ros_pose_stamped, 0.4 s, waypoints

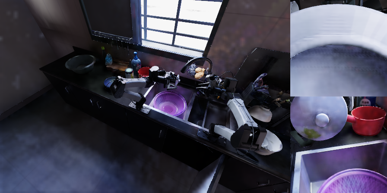R 173 -97 490, 17 96 -22, 98 -18 -3, 44. L 139 59 492, 5 -100 6, -4 6 100, 82. Camera -573 -56 1068, 61 33 -73, 47 -88 -1
right_pose: {position: {x: 0.1730, y: -0.0970, z: 0.4899}, orientation: {x: -0.605, y: -0.494, z: -0.473, w: 0.408}}
right_gripper: {position: 0.0436}
left_pose: {position: {x: 0.1393, y: 0.0587, z: 0.4919}, orientation: {x: 0.685, y: 0.004, z: 0.033, w: 0.728}}
left_gripper: {position: 0.0825}

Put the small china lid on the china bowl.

right_pose: {position: {x: 0.1684, y: -0.0592, z: 0.5119}, orientation: {x: -0.553, y: -0.525, z: -0.462, w: 0.453}}
right_gripper: {position: 0.0423}
left_pose: {position: {x: 0.1350, y: 0.0394, z: 0.4984}, orientation: {x: 0.667, y: -0.002, z: -0.010, w: 0.745}}
left_gripper: {position: 0.0762}
